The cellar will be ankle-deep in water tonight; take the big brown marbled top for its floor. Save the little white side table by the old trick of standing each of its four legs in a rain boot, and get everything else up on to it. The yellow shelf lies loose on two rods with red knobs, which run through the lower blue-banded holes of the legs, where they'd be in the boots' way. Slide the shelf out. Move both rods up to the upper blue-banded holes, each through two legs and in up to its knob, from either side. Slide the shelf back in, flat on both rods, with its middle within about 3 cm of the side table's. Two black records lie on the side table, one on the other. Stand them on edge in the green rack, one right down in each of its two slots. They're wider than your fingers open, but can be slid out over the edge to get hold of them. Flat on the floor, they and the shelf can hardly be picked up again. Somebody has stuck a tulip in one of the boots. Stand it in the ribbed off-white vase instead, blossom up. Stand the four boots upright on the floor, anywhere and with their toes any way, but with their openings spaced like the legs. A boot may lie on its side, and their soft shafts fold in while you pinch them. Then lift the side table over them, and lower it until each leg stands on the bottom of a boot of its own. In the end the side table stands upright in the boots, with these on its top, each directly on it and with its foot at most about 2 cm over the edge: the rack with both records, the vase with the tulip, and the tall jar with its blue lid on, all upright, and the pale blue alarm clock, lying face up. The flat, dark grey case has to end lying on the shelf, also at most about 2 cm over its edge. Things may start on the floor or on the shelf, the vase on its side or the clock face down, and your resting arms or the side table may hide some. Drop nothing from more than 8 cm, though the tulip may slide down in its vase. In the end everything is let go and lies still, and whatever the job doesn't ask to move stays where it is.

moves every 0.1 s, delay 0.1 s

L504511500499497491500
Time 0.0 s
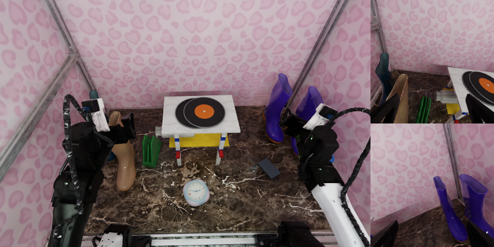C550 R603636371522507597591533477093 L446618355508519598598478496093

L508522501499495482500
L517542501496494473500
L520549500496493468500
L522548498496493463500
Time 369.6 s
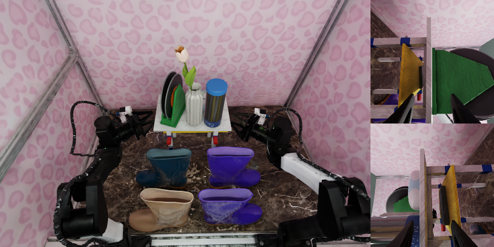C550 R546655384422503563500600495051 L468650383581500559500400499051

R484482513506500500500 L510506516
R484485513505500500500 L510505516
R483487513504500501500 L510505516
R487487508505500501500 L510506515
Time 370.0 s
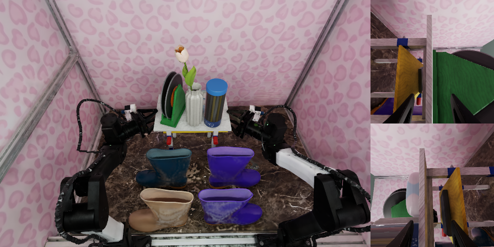C550 R542654388422503563501600496051 L472651386581500559500400500051

R492485505505500501500 L511506514499499500500
R496484503505501501462 L507506511
R497483502505501501462 L503505509
R497486502504500501479 L499505507
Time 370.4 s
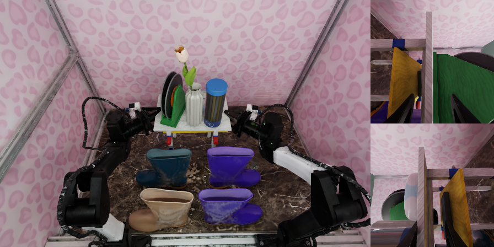C550 R540653389422501563500600498024 L475651389581500559500400500052

R497496501 L499505506
R497496501 L499505506
R497497500 L499506506
R498497500500500500486 L499505505500498500462
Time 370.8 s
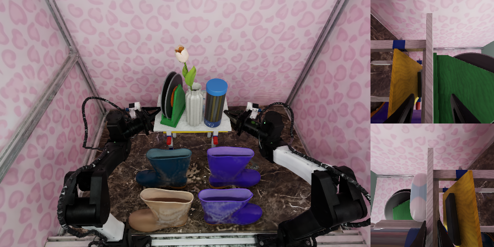C550 R540651389422500563500600500013 L475651389581500559500400500052

R499497500501500500486 L500503503500499500462
R499499500500500500493 L500500501500499500479
R499499500500500500492
R499499500500500500492
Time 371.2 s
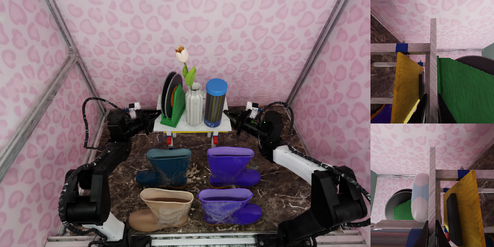C550 R539651389422500563500600500008 L475652391580500560500400500015

hold
L501501499500500500486
L501500499500501500486
L500502499499501500493
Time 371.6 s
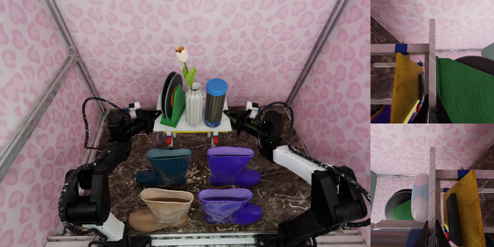C550 R539651389422500563500600500008 L475652391580500561500400500008

L500502499500500500493
L501501499500501500493
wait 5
R500494499499500500492 L500495499499500500493
R500488499 L500489499498500500493
R500481498 L500482499
R500475497 L500476498
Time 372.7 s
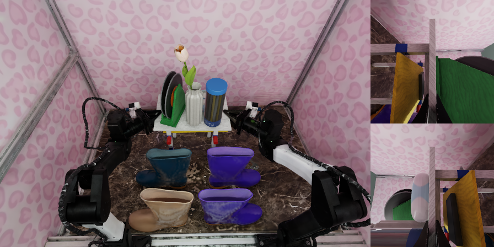C550 R539651390422502563501600499008 L475652391579500561500400501008

R501468496 L500469497
R501462494 L501463495
R501456492504499502492 L501457494
R501450490506499503492 L501451492504501499493
